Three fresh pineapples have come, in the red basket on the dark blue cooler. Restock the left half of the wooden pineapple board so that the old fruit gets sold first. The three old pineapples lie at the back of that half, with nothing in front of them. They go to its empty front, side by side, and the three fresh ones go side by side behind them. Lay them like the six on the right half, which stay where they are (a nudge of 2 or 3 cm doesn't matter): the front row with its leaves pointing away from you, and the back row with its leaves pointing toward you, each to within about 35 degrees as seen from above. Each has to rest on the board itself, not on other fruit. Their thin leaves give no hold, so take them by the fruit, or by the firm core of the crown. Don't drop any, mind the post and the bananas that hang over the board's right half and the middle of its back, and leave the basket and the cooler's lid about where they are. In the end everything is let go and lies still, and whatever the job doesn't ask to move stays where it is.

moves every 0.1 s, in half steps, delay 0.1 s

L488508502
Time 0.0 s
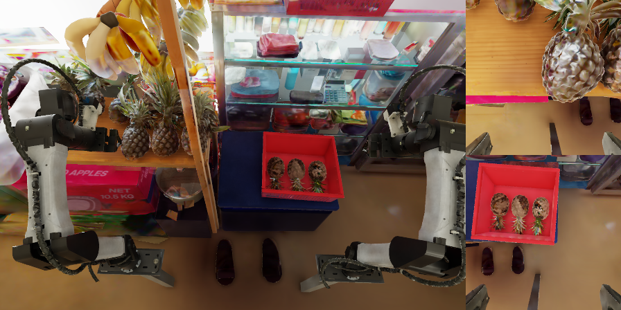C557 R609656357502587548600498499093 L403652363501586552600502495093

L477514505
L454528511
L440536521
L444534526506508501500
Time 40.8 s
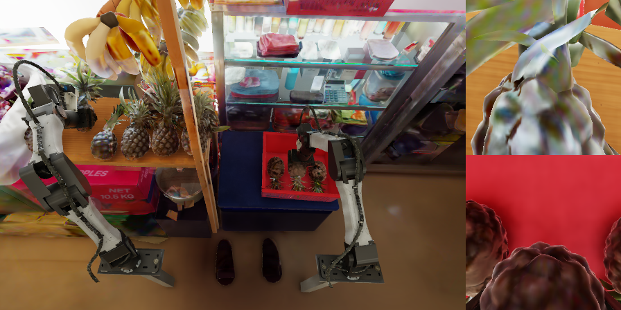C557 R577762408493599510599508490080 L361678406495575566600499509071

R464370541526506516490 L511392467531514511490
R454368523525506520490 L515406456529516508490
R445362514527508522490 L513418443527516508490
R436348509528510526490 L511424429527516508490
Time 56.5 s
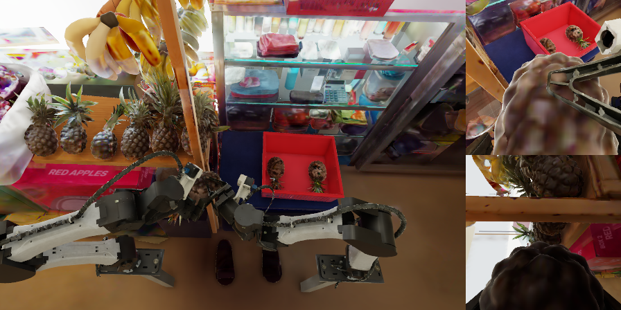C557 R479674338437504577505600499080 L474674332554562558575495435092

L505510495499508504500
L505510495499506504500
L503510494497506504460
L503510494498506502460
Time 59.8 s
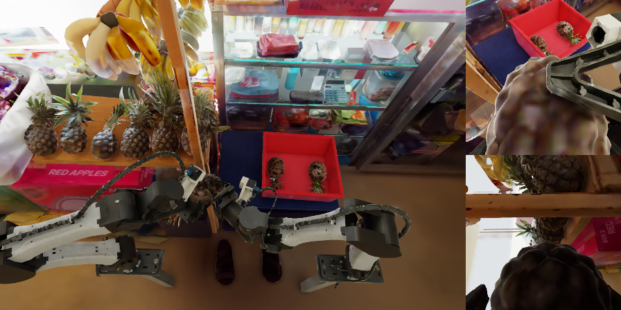C557 R483673334434502575500600498093 L476675329559563551570492429080

R561546511496498475500 L413474529510484501490
R546578533493496463500 L421458525513490496490
R522644530490496442500 L473424518519498479490
R496680512486494431500 L520404517525506465490
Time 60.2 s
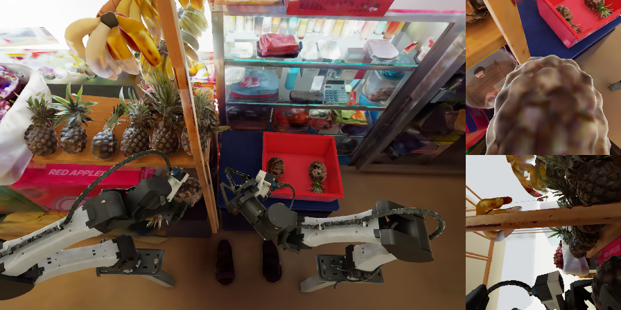C557 R494657337436487575483598502093 L456682331540575553578502438080

R486676498486494431500 L544406519526508463490
R486670498486494433500 L549406522526508461490
R488670498486496433500 L551404522526506461490
R488670500486498433500 L551404524526506459490
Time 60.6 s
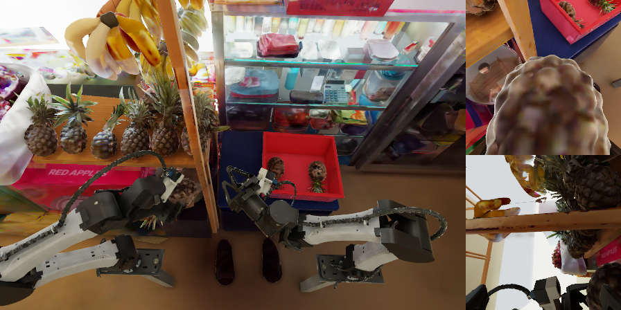C557 R494659336434488574484599502093 L455682330541575552577502436080

R488662500485498435500 L549406525526504459490
R505654523485496435500 L523394536529496458490
R524634544487494439500 L495388544530490460490
R537618562486492443500 L470392550530486464490
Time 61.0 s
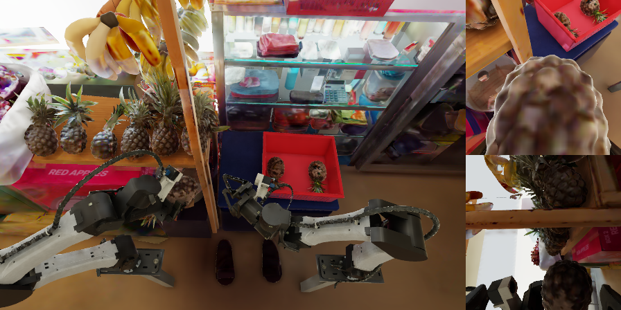C557 R493672338432501573499600499093 L456677331546570555576500435080

R530598545487490452500 L476414541526490474490
R529594537484486455500 L474424537525492480490
R531592535484484455500 L473426534525494481490
R540596544483484453500 L462422541525490481490
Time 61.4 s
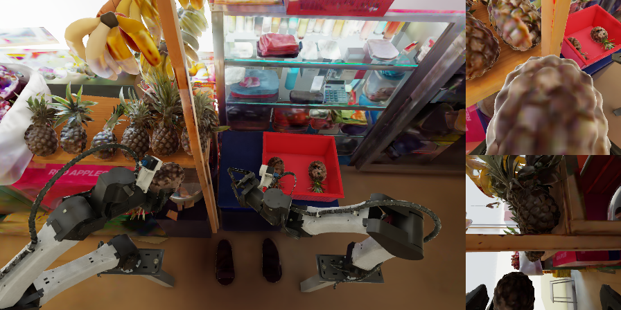C557 R497680348430511571512599496093 L446668336545561565583499444080

R537586536484488457500 L472424536527492482490
R536590530482486457500 L479416535531496482490
R538594530480484457500 L478414537533496483490
R545602539479482454500 L465406543535492481490
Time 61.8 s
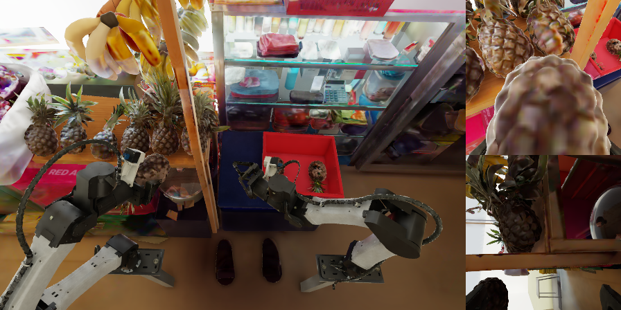C557 R503687357428522566524597494093 L436662340538556573589499454080

R540594532480486459500 L474410539535496483490
R534594527478486460500 L478408539537500485490
R536588530478484460500 L478404541541502486490
R543588539478484460500 L469398548543498486490
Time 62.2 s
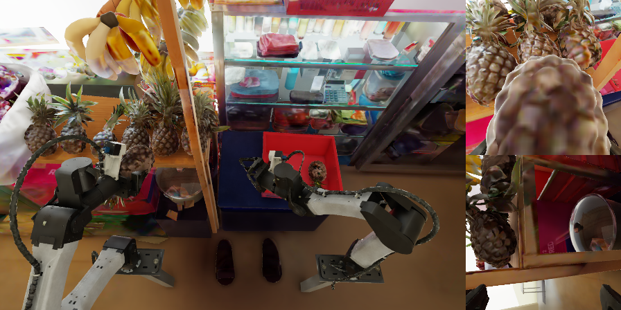C557 R509694364429531563534594492093 L427657344530551580594498466080

R542582533479488465500 L477406547540502490490
R541586524477486464500 L478402551543506494490
R543588523475484464500 L472398554545506497490
R548590531475482464500 L457390558547502499490
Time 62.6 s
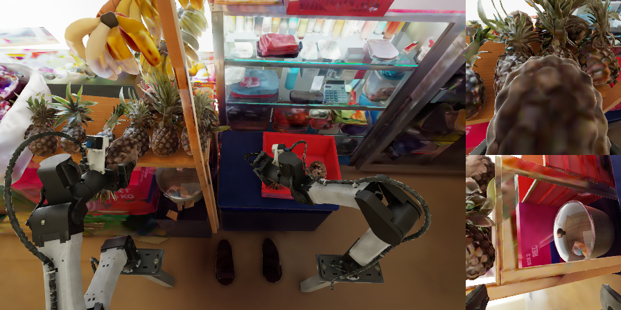C557 R515700373430540559544589491093 L418652347523546586597495476080

R547580523476486468500 L468396552546506501490
R546582517474486468500 L468396552544510505490
R548584515474484468500 L464398551544510506490
R553588524472484468500 L451394555541506508490
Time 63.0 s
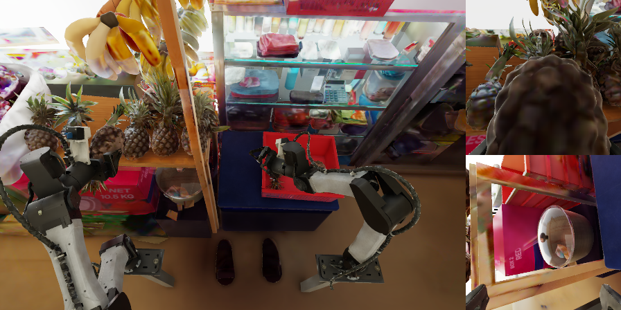C557 R522708382432549554554584491093 L408645353517539590599492485080

R550582516474488472500 L460404549539506510490
R551584510472486472500 L462406551537508512490
R551584508472484472500 L458408552536508514490
R556588514472482470500 L447402559536506515490
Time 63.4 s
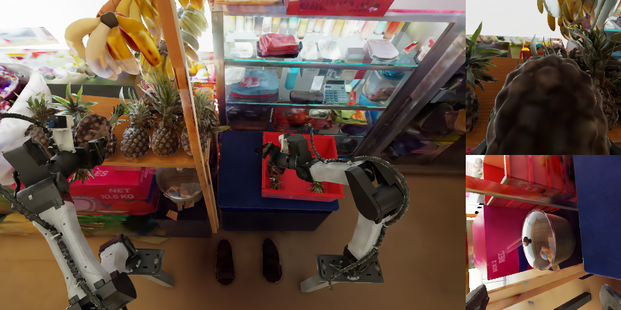C557 R529715390434557549561579491093 L398640359513536592599491490079

R552580504472486474500 L458408550534506517490
R553582500470486473500 L461410555532506517490
R553584498470484473500 L463414561532506519490
R558588507470484473500 L451412572530504519490
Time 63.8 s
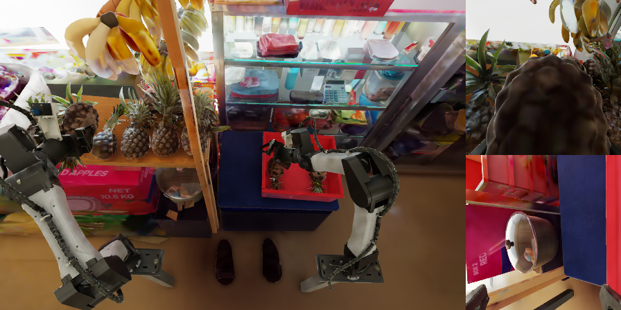C557 R535722397437564544568573493093 L390635366509534594599493493079

R553580494469488477500 L456420562530504519490
R554582488467488477500 L458424566528500518490
R552582488467486477500 L459424571528500518490
R557588496467484477500 L451418582527498520490
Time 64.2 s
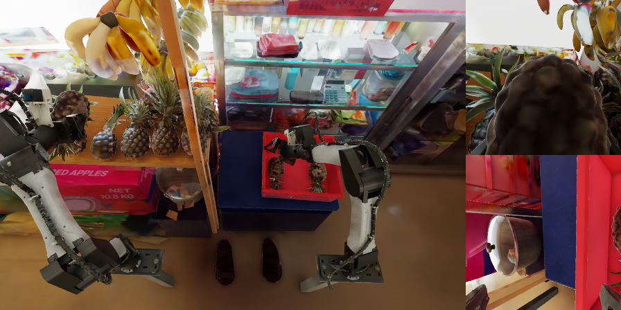C557 R543730404440570540574567494093 L383633375506534594600495496079

R553578486467488479500 L461422571528500518490
R554582478465486479500 L463428573526500518490
R552584475465484479500 L466430578526500518490
R555590484465484477500 L464426592528500518490
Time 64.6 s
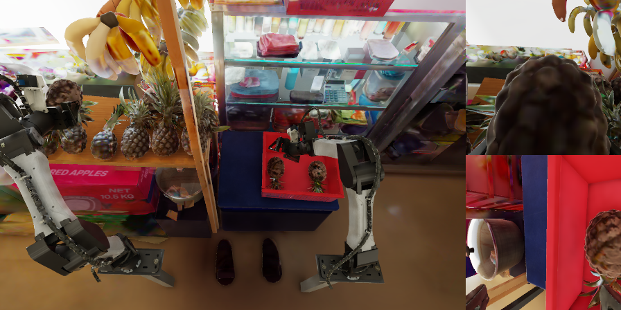C557 R550739411444575535580561496093 L376630385502535594600497498079

R549580471464488481500 L470432576526500518490
R548582465464488481500 L470438578526498518490
R546582464464488481500 L471436583528498518490
R549590473465486479500 L470432595528498518490
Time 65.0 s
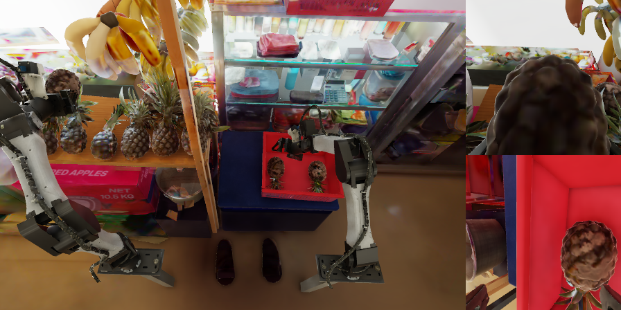C557 R555747415447579531583556498093 L372631394500537593600500500079

R546580462464490481500 L474434581528500518490
R540568451464492483500 L471438583528498518490
R532554446466494485500 L471442583528498518490
R525548451468494485500 L470440595527500520490
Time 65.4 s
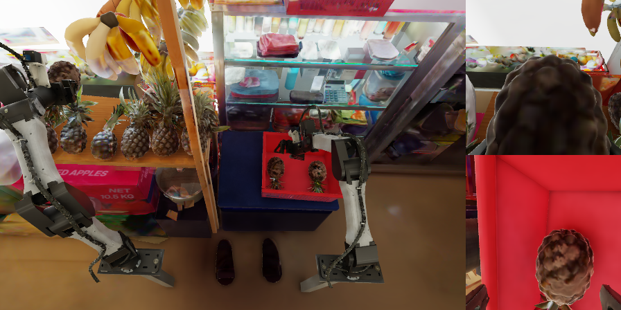C557 R560755418451583526586550501093 L367632407496538592600503503079

R523544451470496487500 L476442579528502518490
R522538447469498489500 L474452579525502520490
R520534444469500491500 L472460579525500522490
R518528446469500491500 L468460590525500522490
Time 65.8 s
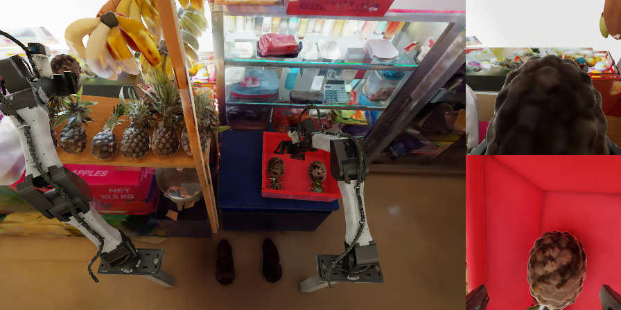C557 R561757418453584525587548503093 L363634417494539592600506504079

R516528446469500493500 L477460573523502520490
R516528448469500493500 L473470571521502519490
R516528446469500493500 L470478564519504521490
R514526445471502494500 L465484572519504523490
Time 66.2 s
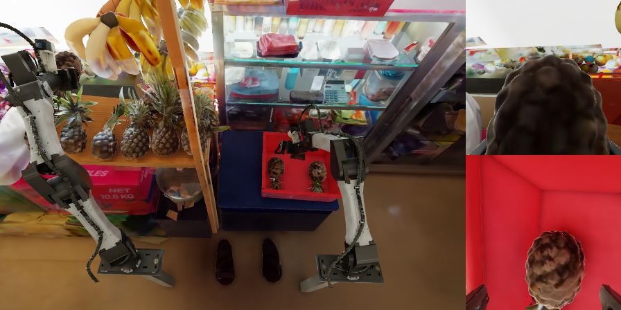C557 R561758418453585524588548503093 L359639427491541591599511505079

R512522449473502494500 L475480561519504521490
R506514456478500497500 L474494553515504520490
R504512462480500497500 L473502548513506520490
R502508470484500500500 L466504552513508522490
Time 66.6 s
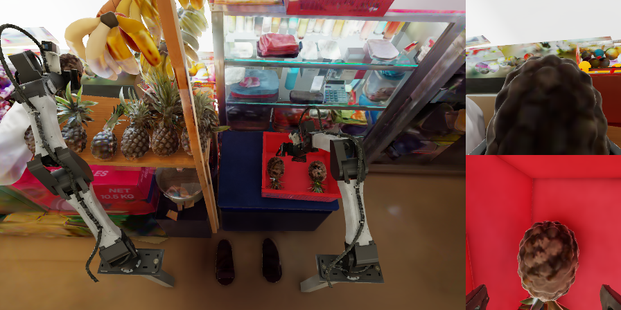C557 R562760415455588518589546499093 L353648435488544589598517504079

R501506478490500501500 L471492546515506520490
R500502488494500499500 L470502536511508520490
R499500494 L466510527509508522490
L458516524509510524490
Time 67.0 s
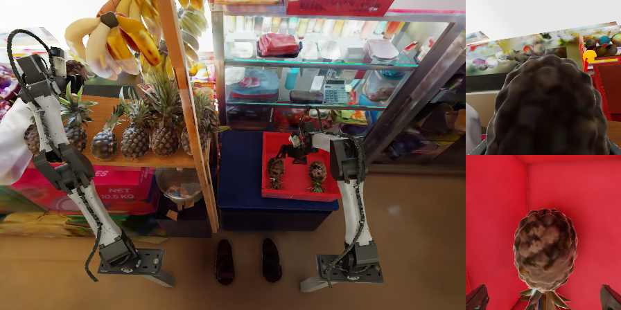C557 R563761412456589514589545497093 L351656439488549586598522501079

L460502522511508520490
L461512516509508520490
L464520513508510517490
L464528509505512519490
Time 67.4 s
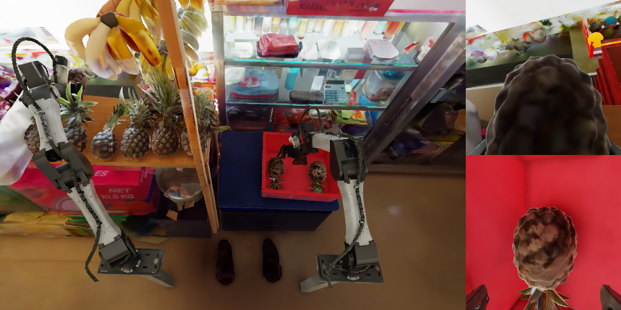C557 R563761412456589513589545497093 L345667438488555583596528496079

L468538509504512517490
L472542512506510513490
L479538517508510511490
L485514522515508510490
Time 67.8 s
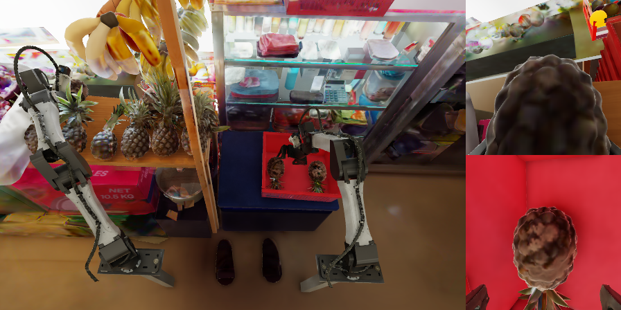C557 R563761412456589513589545496093 L342678435488563577595529490079

L486494528519508511490
L483480534525506512490
L483482534525504512490
R500496502 L483490530521502509490
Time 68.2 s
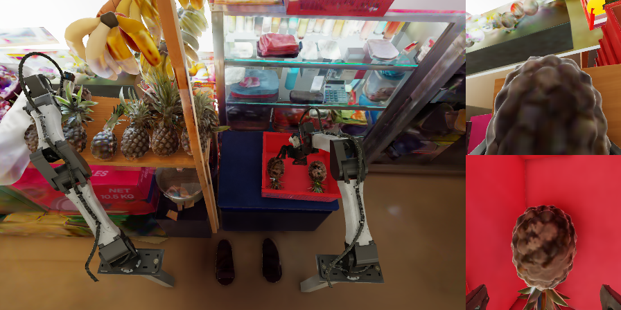C557 R563761411456589513589545496093 L342682435489563577594531489079

R500496502 L486494526519502507490
R500496502 L487496522517502507490
L489502521515502506490
L489508517512502504490
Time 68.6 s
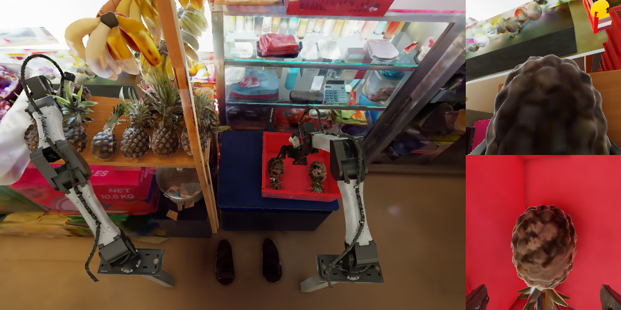C557 R563761411456589513589545496093 L341682437487560579594533490079

L492510513510502503490
L492510511508502501490
L492510511508502501490
L495508509508502501490
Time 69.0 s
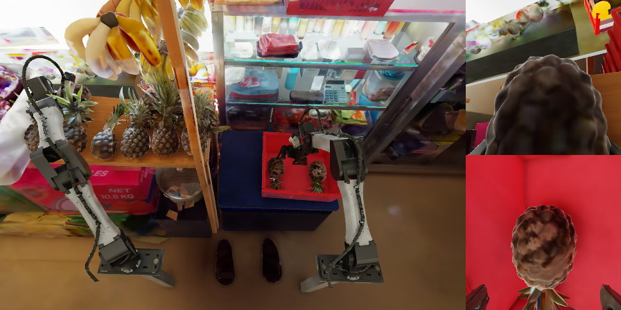C557 R563761411456589513589545496093 L341682437487560579593534490079

L495510509508502501490
L495508509508502501490
L495508509508502501490
L495508507
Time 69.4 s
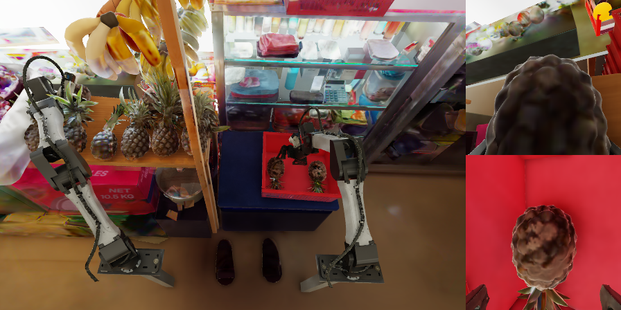C557 R563761411456589513589545496093 L340682438487558580593535490079

L497508504
L498508502
L500508500
L500508498
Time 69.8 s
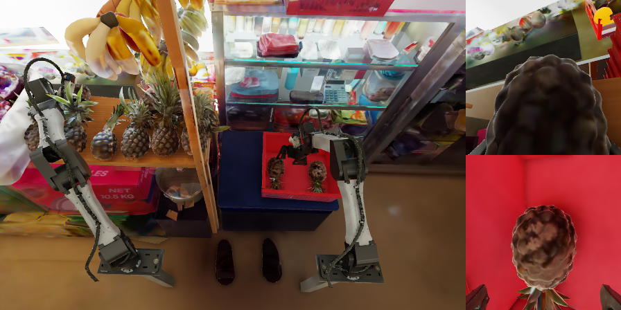C557 R563761411456589513589545496093 L340682439487556582593536490079

L500508498
L500508498
L500506498
L500506498
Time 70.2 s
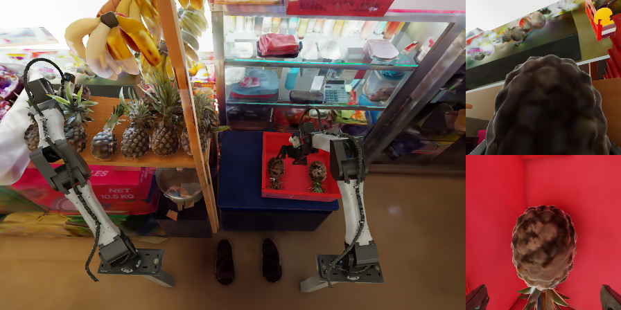C557 R563761412456589513589545496093 L340682439487556582593536490079

L500506498
L500506498
L500506498
L500506498
L500506498
L500506498
L500506498
L500506498
L500506498
L500506498
L500506498
L500506498
L500506498
R495512503500502500500 L500506498496498497514
R489524506500504498500 L500506498496498497514
R478550513499506496500 L500504498498500498513
R467576517499508494500
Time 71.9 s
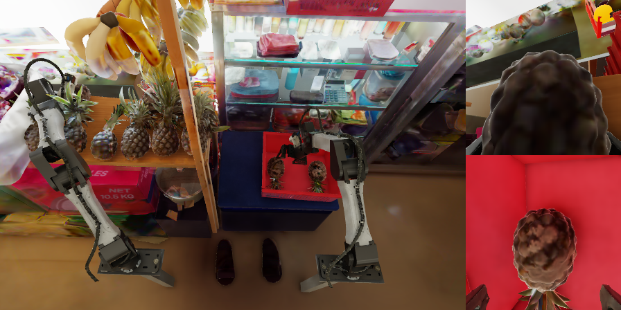C557 R563761413456589515589545495093 L340683438487557581593535490092

R466580513497506495500 L499494504
R465602503493506495500 L505482505
R470608498490506497500 L510472503
R477594503494504497500 L510470501
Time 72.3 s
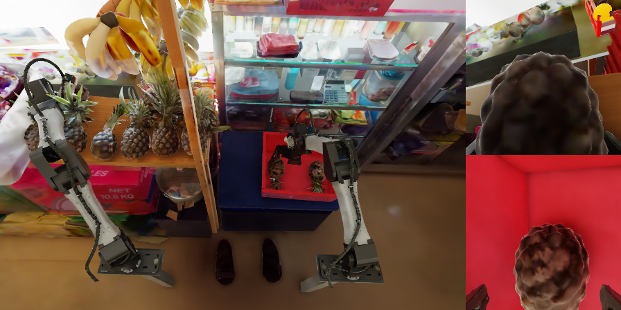C557 R557769417458589517590543493093 L340682438487557581593535490092

R482578495494502497500 L516462500
R487560492 L520458499504502499500
R490550497 L522450499
R491550495 L523452497
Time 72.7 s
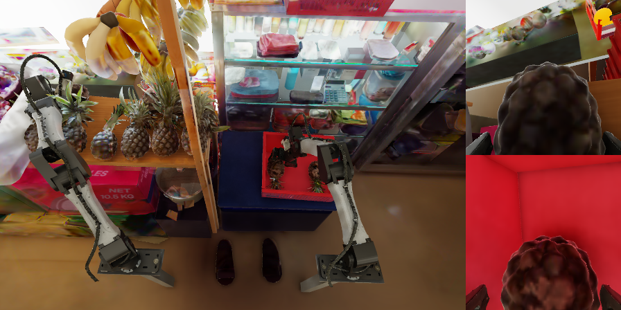C557 R555774418459590517590543492093 L340679438487557581593535491092

R492554489 L525446498506502501500
R492554483492500499500 L524448500506502501500
R495552481492500499500 L523450497506502501500
R494548483494500499500 L521444497508502501500
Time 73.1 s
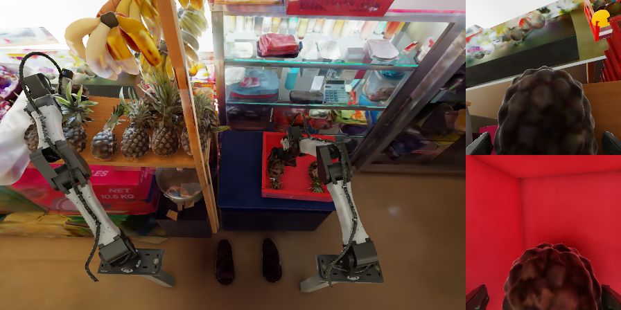C557 R555775418459589518590543492093 L341678438488558581594534490092

R496546483494498499500 L521440497508502503500
R496546483494498499500 L523438497508502503500
R497542481494498499500 L523436497510502503500
R496526487 L521446497508502503500
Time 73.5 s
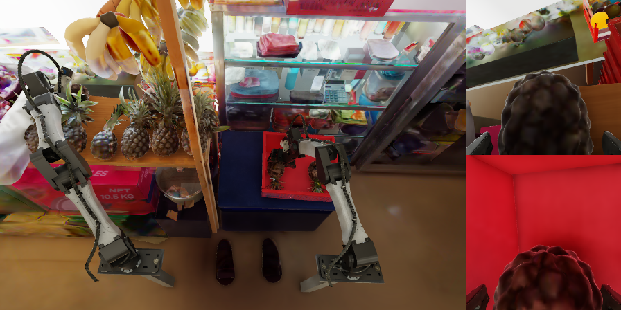C557 R555780417459590516590542491093 L342675438488557581594534490092

R496506497 L519452497508502503500
R499496504 L517454496508502503500
R501496504 L515454496508502503500
R501496504 L515452496508502503500
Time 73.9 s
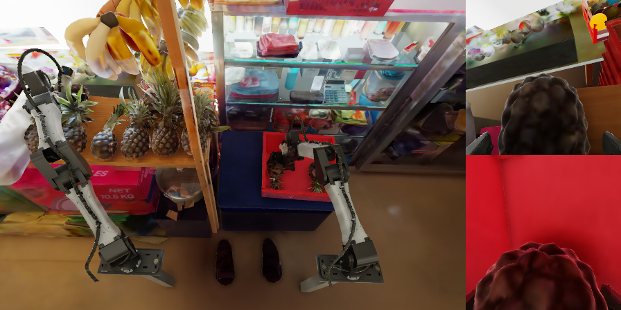C557 R554781416459590516590542491093 L343675438488557581594534490092

R502496502 L515452496508502503500
R502496502 L514456498508502503500
R502496502 L510466499506502503500
L506486501
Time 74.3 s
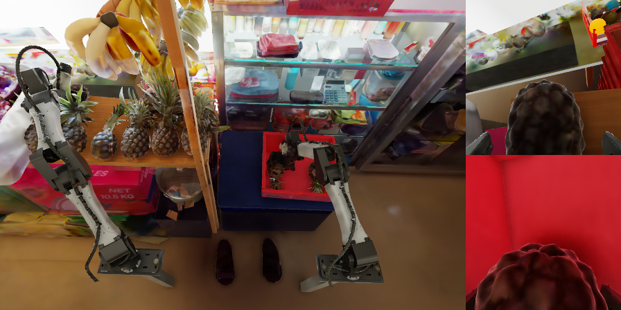C557 R554781416459590516590542491093 L344670438488555583593535491092

hold
R500496502 L498512502
L498512502
L498512502
L498512502
L498510502
L498510502
L498510502
L498510502
L500510502
L500510502
L500510502
L500510502
L500510502
L500510502
L498508502
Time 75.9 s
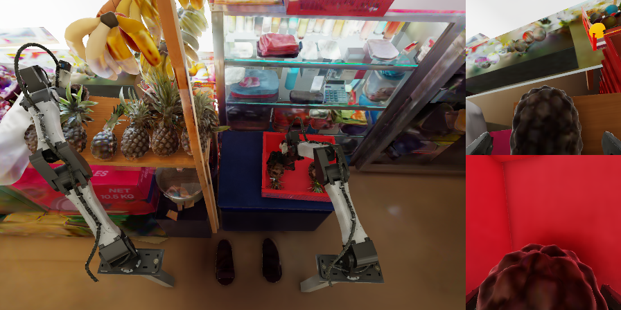C557 R554781416459590516590542492093 L345668438488554583593536490092

L500504500
L500502500
hold
hold
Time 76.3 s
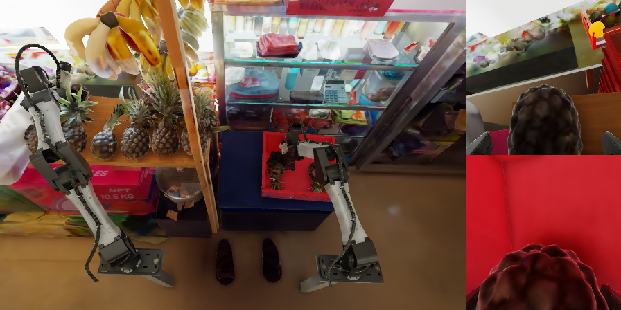C557 R554781416459590516590542492093 L345669438488554583593535490092

R500498500500500500460
R500498500500500500460
R502500500500500498460
R504500501500502498460
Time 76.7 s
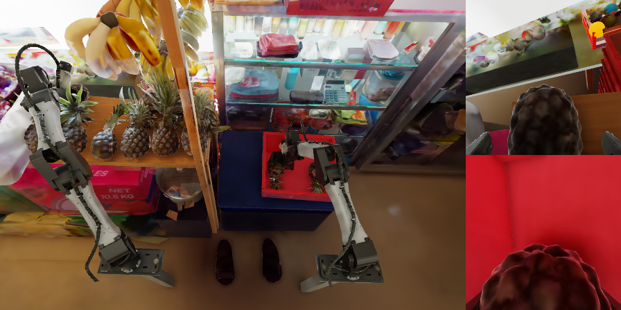C557 R554781416458590516590543492080 L345669438488554583593535490092

R504500501500502498460
R506484499 L498484500504498499500
R510468498 L496468501508496499500
R519428493 L494428497517492496500
R527388492502500500490 L495386495525490494500
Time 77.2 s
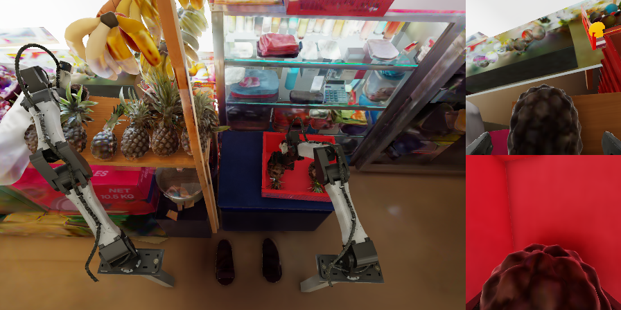C557 R555781415460590515591541491080 L345668438488554583593534491092

R531342498509500505490 L499348480531488493500
R519350525517500509490 L501378478525492494500
R514328541528500514490 L506382460522490489500
R504326529532500519490 L516378436518492487500
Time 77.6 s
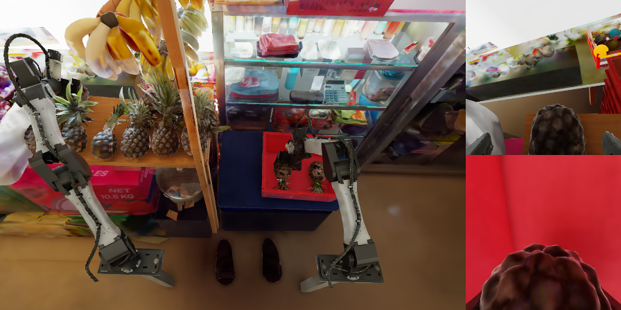C557 R560769410462592512591539489080 L344655438486545588594533498092

R498320498529500523490 L525358413520492487500
R490356501523500522490 L526374423518494490500
R473366508525500524490 L530404420511496494500
R463378507526502526490 L532448424503500490500
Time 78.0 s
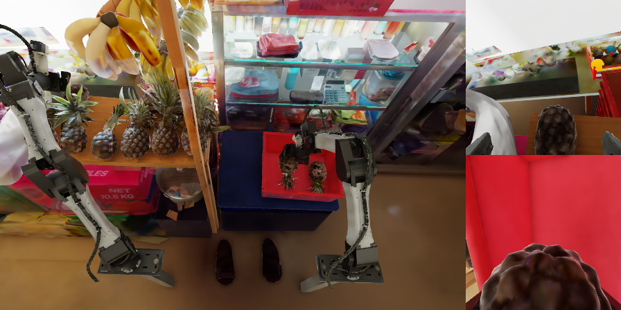C557 R563751408460589519590543491080 L347639428485538591596528504092

R457376488524504528490 L530480418496500487500
R462388496520504527490 L520480434499500492500
R449382504526506528490 L524478431499500496500
R435378502528506530490 L534482424499502496500
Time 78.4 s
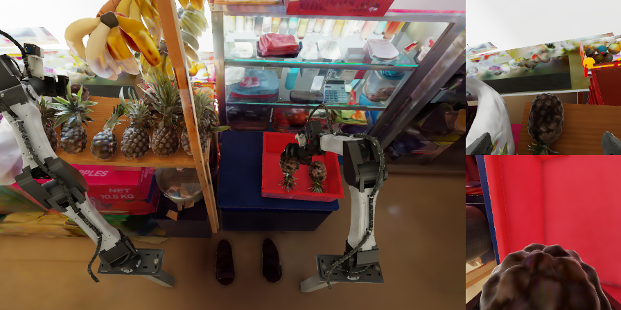C557 R562741403456586525587548489080 L351637418488541590597523503092

R425374485528508532490 L539490413497504495500
R432386496524504530490 L531482428
R431386500528506532490 L533488430498504502500
R432388498528508532490 L539502431496506501500
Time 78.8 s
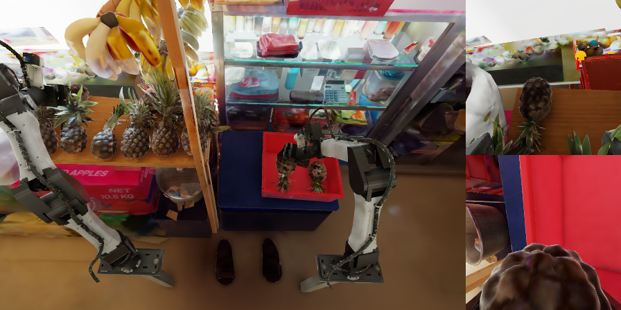C557 R556733397452583529584553488080 L355638408490544589598520501092

R426386483528510532490 L544520424492508501500
R432392494526506530490 L534508436494506501500
R430390498530508531490 L537506439496508501500
R432390498529512533490 L544512438494508501500
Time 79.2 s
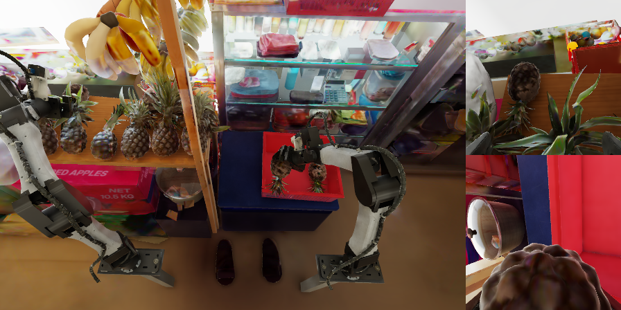C557 R548726390448579533580559486080 L361642399493548587598518497092

R427388485529514533490 L551526427490510501500
R434396496528510530490 L541514441494508501500
R431392500532510531490 L545512444496508501500
R433390500531512533490 L551518443494508501500
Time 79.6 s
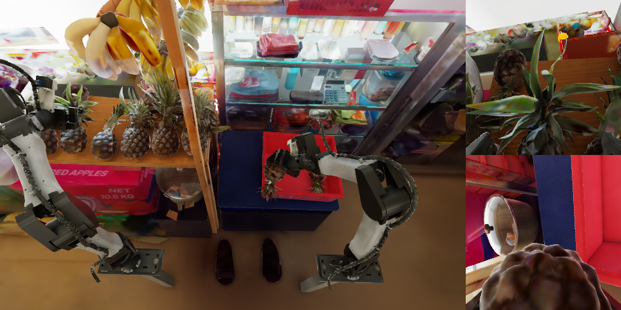C557 R540720382444574538574565484080 L368646390498552585598517492092

R429388487533514535490 L562528436492510501500
R434392494531510533490 L552516449494508501500
R432388496533512535490 L557512454494510501500
R432384498533514537490 L565516455494512499500
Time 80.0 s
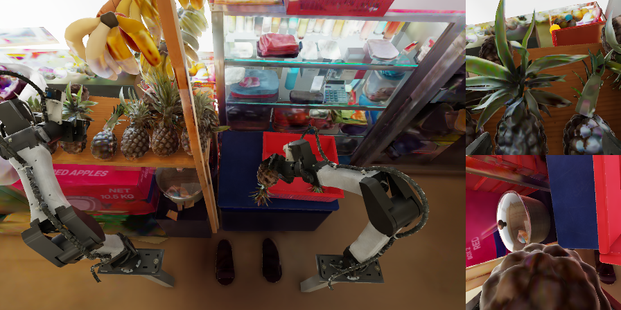C557 R534716375442570542571569483080 L374650382500555583598516490092

R427380487535516540490 L575526446490512499500
R432386494533512539490 L561518455492510499500
R432380496532514541490 L561512455492508501500
R432378496534516543490 L563516455492508501500
